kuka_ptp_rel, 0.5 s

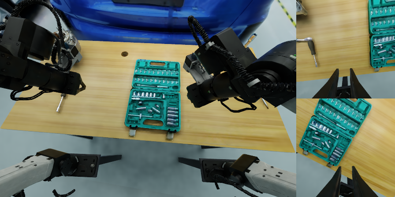R joints 37 77 70 -63 4 10, 242 -147 180, 31 14 -94, 44 -90 1, 25. L joints -11 72 66 -64 0 -1, 265 259 182, 34 -6 -94, -17 -98 0, 25. Camera 56 -3 548, 42 3 -91, 3 -100 -1

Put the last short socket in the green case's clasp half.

R: PTP_REL {A1 -3.98, A2 -5.23, A3 -2.52, A4 -1.20, A5 0.54, A6 3.05}
R: GRIP(25.9)
L: GRIP(26.5)
